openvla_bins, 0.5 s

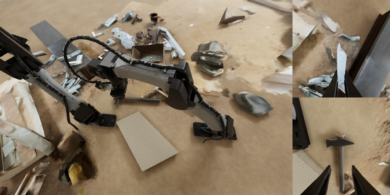R -136 -20 560, -7 39 92, 11 -91 40, 49. L -684 -251 587, -27 17 95, 21 -95 23, 14. Camera 575, -6 -41 -91

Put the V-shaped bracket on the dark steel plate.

129 137 149 126 133 124 134 177 105 136 125 143 123 0
